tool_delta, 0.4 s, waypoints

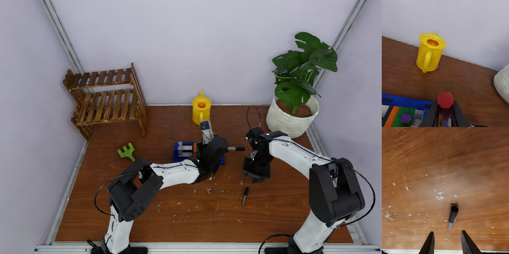R 226 815 377, -18 98 -11, 95 14 -28, 33. L 79 719 536, 10 29 95, 95 -32 0, 16. Camera 882, -1 78 63, 100 1 0

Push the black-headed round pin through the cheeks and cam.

R489509507489489520499 L500500500500500500498
